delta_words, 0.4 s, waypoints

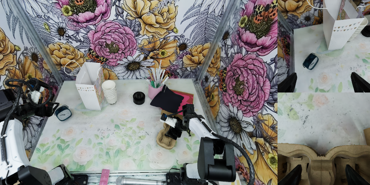R 182 825 403, -46 85 25, 44 -3 90, 78. L -452 593 431, 18 60 78, 97 1 -23, 94. Camera 896, 0 77 64, 100 0 0

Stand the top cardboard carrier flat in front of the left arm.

R down 6 near 3 tipnear 1 cw 1 close 4 L up 1 tipaway 0
